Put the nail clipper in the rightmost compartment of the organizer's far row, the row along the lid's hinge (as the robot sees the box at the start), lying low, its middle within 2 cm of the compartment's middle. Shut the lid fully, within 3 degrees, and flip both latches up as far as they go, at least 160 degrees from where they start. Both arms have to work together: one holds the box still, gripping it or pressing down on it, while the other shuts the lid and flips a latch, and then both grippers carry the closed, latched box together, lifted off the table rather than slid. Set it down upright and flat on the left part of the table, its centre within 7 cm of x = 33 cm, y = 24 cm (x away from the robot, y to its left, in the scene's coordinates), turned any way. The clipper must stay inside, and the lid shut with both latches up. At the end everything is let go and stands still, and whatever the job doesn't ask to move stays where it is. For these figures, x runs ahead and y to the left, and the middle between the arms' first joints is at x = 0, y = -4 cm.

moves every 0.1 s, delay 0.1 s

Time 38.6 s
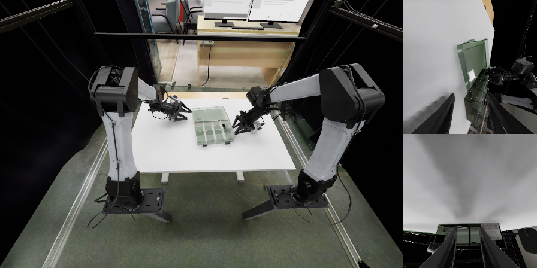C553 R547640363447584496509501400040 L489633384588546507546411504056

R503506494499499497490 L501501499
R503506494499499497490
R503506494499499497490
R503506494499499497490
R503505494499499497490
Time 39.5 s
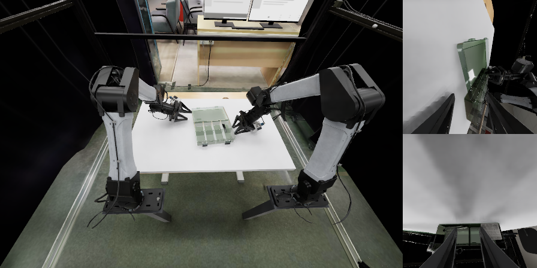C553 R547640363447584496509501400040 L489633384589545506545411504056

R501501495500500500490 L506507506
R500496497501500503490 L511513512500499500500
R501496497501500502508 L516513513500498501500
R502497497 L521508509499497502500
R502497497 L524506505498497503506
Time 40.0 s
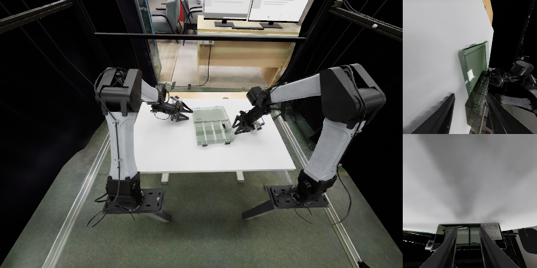C553 R547640363447584496509501400040 L492635386590544507544410503056

R502497497 L523504504498497503506
R502497497 L520500504498497502508
R502497497 L519496504499497502505
R501497497 L516483500499498497511
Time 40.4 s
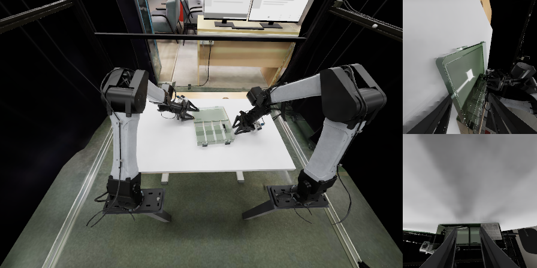C553 R548640363446584496509501400040 L499634387590543506543410503064

R500497498 L514470497499500492508
R499497498 L512461498500501490512
R499497499 L511453501502501489508
R500497499 L504454515503501488510
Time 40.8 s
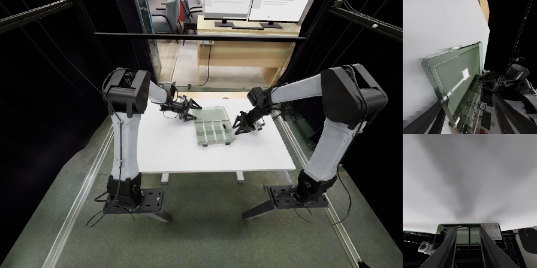C553 R548640362446584496509501400040 L502632387592539505539408508078

R500497499 L498458528503500487506
R500497499 L496454531504500489507
R498497499 L494458527502500491500
R498497498 L495454511501499495500
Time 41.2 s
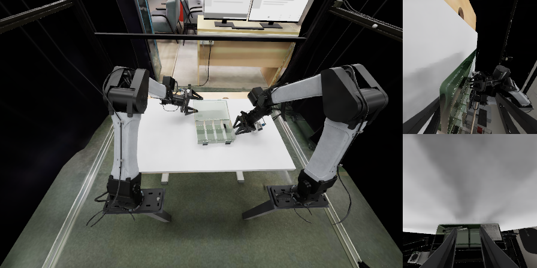C553 R549641363446584497508501400041 L504621394595530506529405505089

R498496498 L497447499500499498500
R498496498 L502449482500499500500
R498496499 L505443470502499501500
R498496499 L506446461504498503500
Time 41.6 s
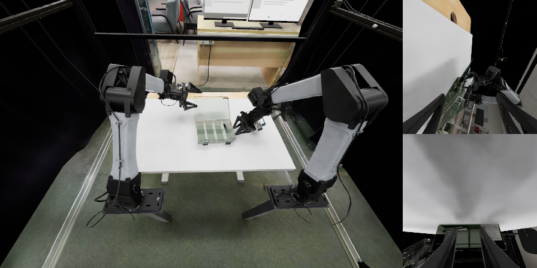C553 R548641362446584496509502400040 L502614395596528506527404508090

R498496499 L506457456503497505500
R498496499 L507473454502496508495
R498496499 L505485453501495511495
R498496499 L500505456500486525483
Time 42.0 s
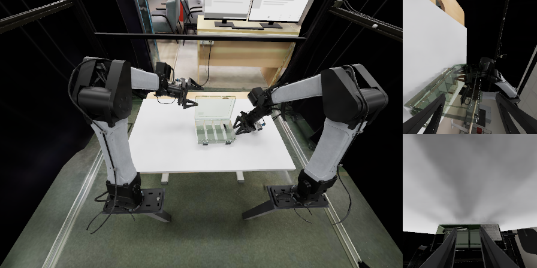C553 R548641362446584496510502401040 L504600380595531507531405505087

R498496500 L495520460500477538486
R498496500 L492528462502476546482
R498497500 L488532465504477549489
R499497500 L483533473507478550486
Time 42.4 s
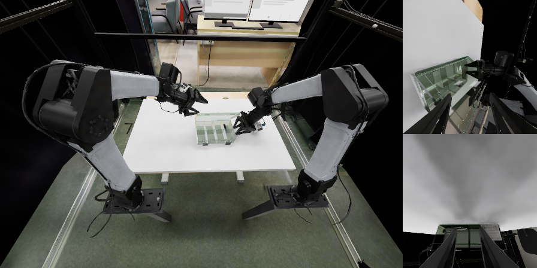C553 R548641362446584496510502400040 L507604365579558517558419508064

R499497501 L477535477508479552492
R499497501 L477535481508482552491
R499497501 L476534485509484552495
R499497501 L480529490509487549495
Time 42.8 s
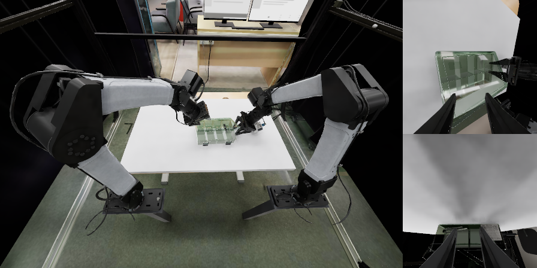C553 R548641362446584496510502400040 L509614353543586526588453509051

R499497501 L482528493509489546500
R499497501 L486527495506492533500
R499497501 L490524495504494522500
R499497501 L489524498504495514500
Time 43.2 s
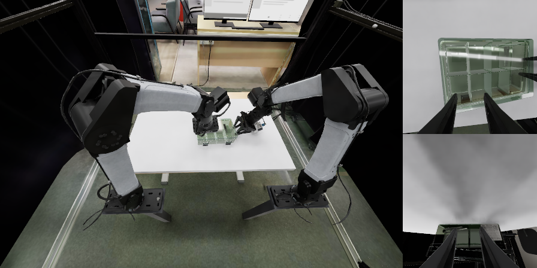C553 R548641362446584496510502401040 L511626347508595530599489508047

R499497501 L491524501505495510500
R499498501 L490525501505496509500
R499498500 L490530498504496510500
R499498501 L490530497502497508500
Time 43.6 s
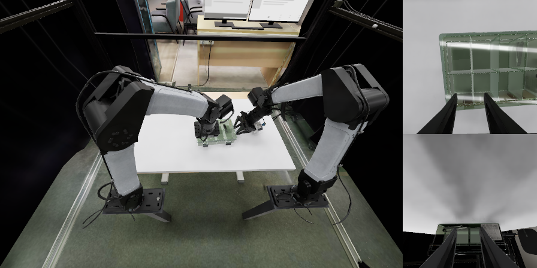C553 R548640362446584496510502400040 L511630346500595532600497508047

R499498500 L490529496500497507500
R499498500 L487514496503496506500
R499498500 L484498495508495507500
R499498500 L484484490520492506500
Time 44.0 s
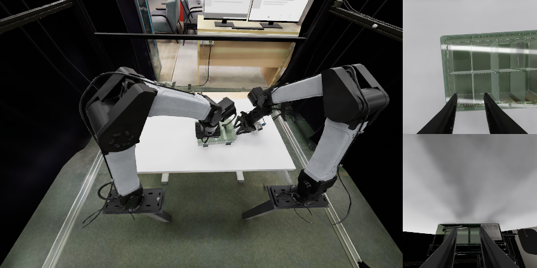C553 R548640362446584496510502400040 L511630346497593536600500508047

R499498500 L485470485531489504500
R499498500500500501490 L489474472541489500504
R499498501 L494479469548488496500
R499498501 L497501486543492497506
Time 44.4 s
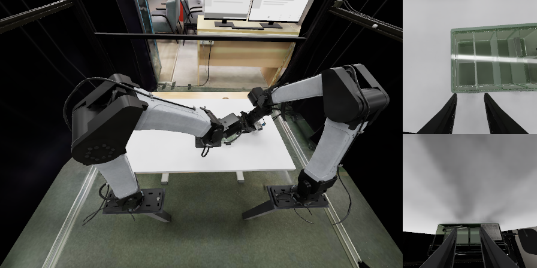C553 R549640362446584496510502400040 L510629338493586551600503509048

R499498501 L498517504535496499500
R499498501 L495517524529496501500
R499498501 L491513530527497503500
R498498501 L492501522519498502500
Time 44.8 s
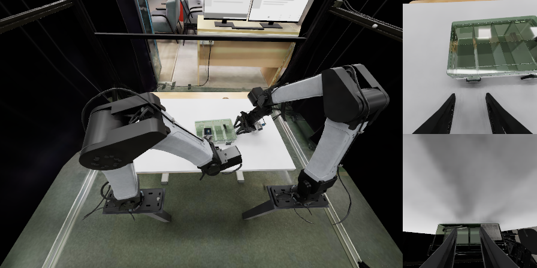C553 R549640362446584496510502400040 L510639332492566574600503507054

R498498500 L491495514512498502500
R499500500500500500490 L493489508508497500500
R499502500499500499490 L494488506507497499500
L493488506506497500500
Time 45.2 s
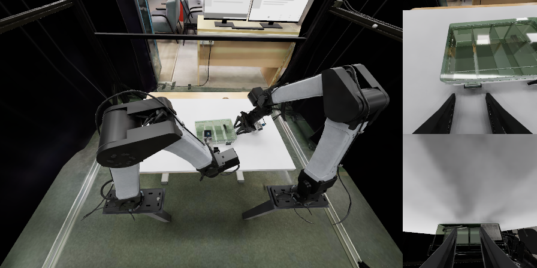C553 R549640362446584496510502400040 L510641334493562578600503507054

L493488506506497500500
L493489506506497500500
L493488506506497500500
L493489506506497500500
R499502501 L493489506506497500500
R499502501 L493489506506497500500
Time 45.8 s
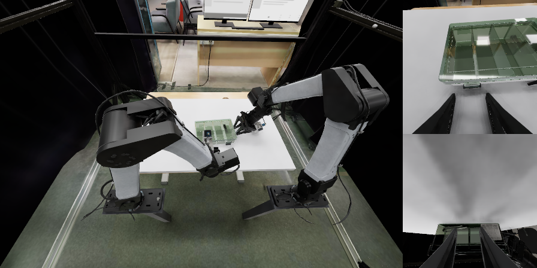C553 R548640362447584495509501400040 L510641334493562578600503507054

R500502502 L493488506506497500500
R500502502 L493489506506497500500
R500503502 L493489505506497500500
R500503502 L493489505506497500500
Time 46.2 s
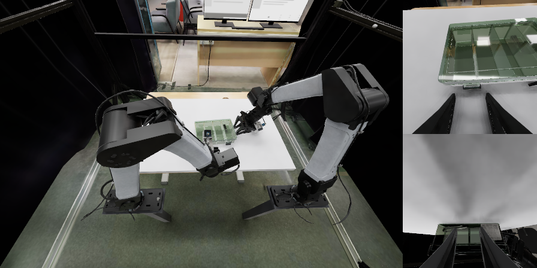C553 R548640361447585495509500400040 L510641334493562578600502507054

R500503502 L493489505506497500500
R500503502 L493489505506497500500
R500503502 L493489505506497500500
R500503502 L494490505506497500500
R500503502 L495492503504498500500
R500503502 L497495502503498500500
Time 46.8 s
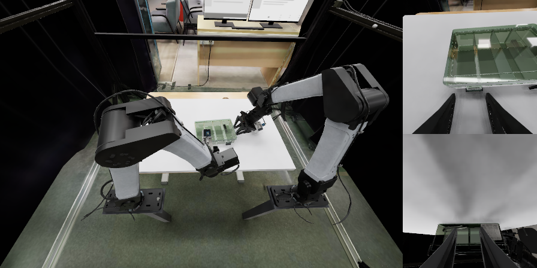C553 R548640362447585495509500400040 L509639335492559581600503508054

R500502501 L498497501
R501502501 L498498500
L498498500
L498499500
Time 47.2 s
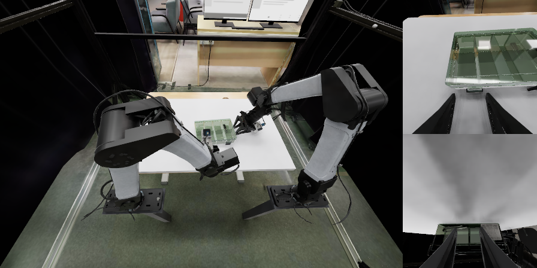C553 R548640362447584495510501400040 L509638336491557581600503509054

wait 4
L502502505500499499500
L505504510500497498500
L507507513500496498492
L510510513500496498492
L508511508500498499485
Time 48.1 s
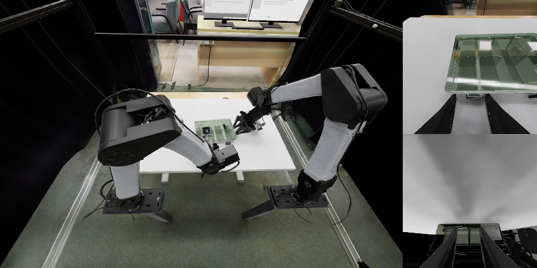C553 R548640362447584496510501400040 L509638339489557582599501513049

R501501497 L505509505500499500490
R501501496 L503506503500499500476
R501501496 L503506503500499500481
R501501496 L503506503500499500490
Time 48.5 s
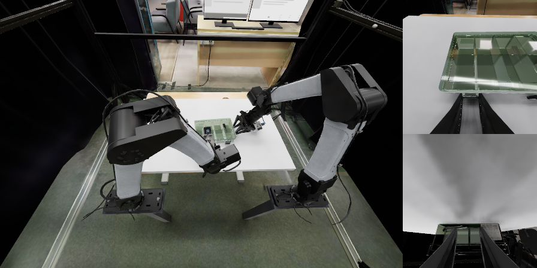C553 R548640363447585497509502400040 L510639339489557581599500513027

R501501496 L503506503500499500493
R501501496 L503506503500500500493
R501501496 L503506503500499500493
R501501496 L503506503
R501501496 L503506503
R501501496 L502509494489500499490
R501501496 L502512484478501498490
R500501496 L502513474459504497490
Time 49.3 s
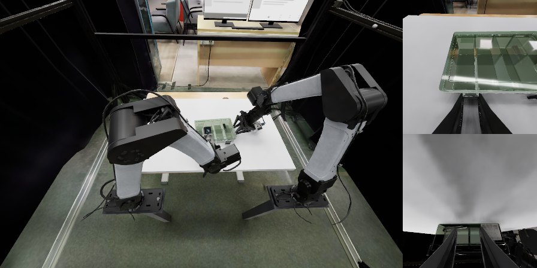C553 R548640363447585497509502400040 L510639339488558580599501514025

R500501496 L502515464442507496490
R500501497 L503512462436507494490
R500501497 L503509461435507493490
R500501497 L502508469449505495490
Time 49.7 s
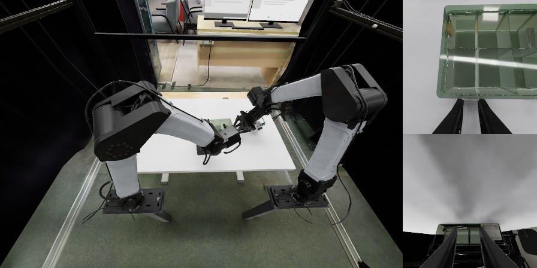C553 R548640363447585496510502401040 L511639337492587549599502514025

R500501498 L501507478463504496490
L500502491492500499518
L500497504514496501518
L500493510534494502515
